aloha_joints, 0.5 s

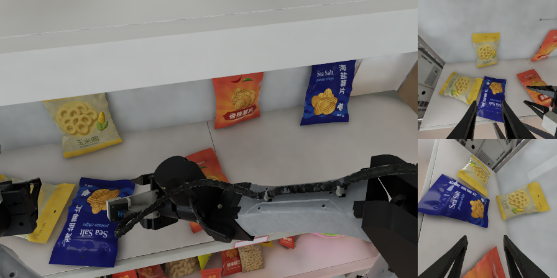R joints 59 99 56 15 1 -48, 251 195 138, 46 75 -48, 75 -3 66, 60. L joints 63 50 60 -62 49 43, 201 347 280, 86 3 -52, 4 -100 0, 40. Camera -63 69 682, 64 -5 -76, -8 -100 0
[1.105, 0.874, 1.056, -1.076, 0.850, 0.748, 0.43, 1.038, 1.729, 0.972, 0.254, 0.019, -0.846, 0.64]

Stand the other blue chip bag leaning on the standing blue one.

[1.105, 0.874, 1.056, -1.076, 0.850, 0.748, 0.43, 1.114, 1.850, 1.107, 0.108, -0.018, -1.257, 0.63]
